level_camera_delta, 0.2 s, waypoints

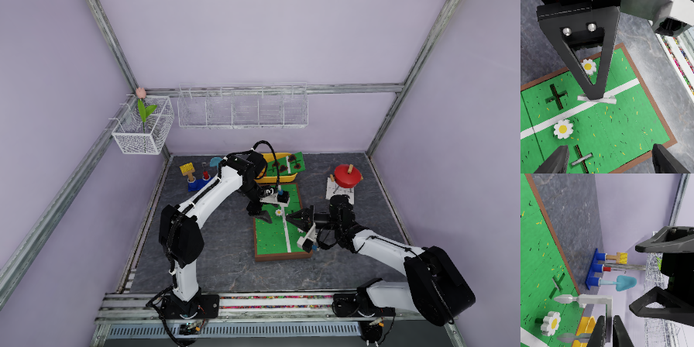R 100 707 371, -96 21 20, -19 -98 9, 5. L 39 680 380, 56 79 -23, -37 -1 -93, 66. Camera 877, -1 77 64, 100 1 0

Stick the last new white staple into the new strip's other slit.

R489501484498491501495 L505491495499505495501
